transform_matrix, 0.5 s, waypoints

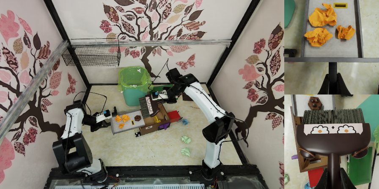R 365 -64 244, 16 43 -89, 95 18 26, 22. L 253 293 153, 15 -57 -81, -97 -26 0, 12. Camera -124 62 889, 64 0 -76, -2 -100 -1
right matrix: -0.274 0.948 0.159 0.365 0.884 0.183 0.431 -0.064 0.379 0.259 -0.888 0.244; gripper: 0.022
left matrix: 0.211 -0.965 0.154 0.253 -0.781 -0.261 -0.567 0.293 0.588 0.000 -0.809 0.153; gripper: 0.012

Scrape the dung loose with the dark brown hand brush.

right matrix: -0.284 0.941 0.183 0.370 0.884 0.183 0.430 -0.056 0.372 0.284 -0.884 0.242; gripper: 0.000
left matrix: 0.210 -0.966 0.153 0.253 -0.782 -0.260 -0.567 0.293 0.588 -0.001 -0.809 0.153; gripper: 0.000
